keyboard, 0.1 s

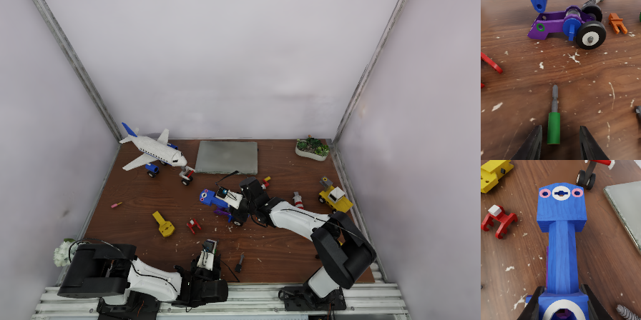R -35 798 421, -61 69 39, 36 -19 91, 36. L -92 872 255, 24 54 80, 96 -3 -27, 40. Camera 896, 0 78 63, 100 -1 0

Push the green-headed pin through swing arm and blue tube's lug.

R> x15 L> a1 f2 w1 j1 x1
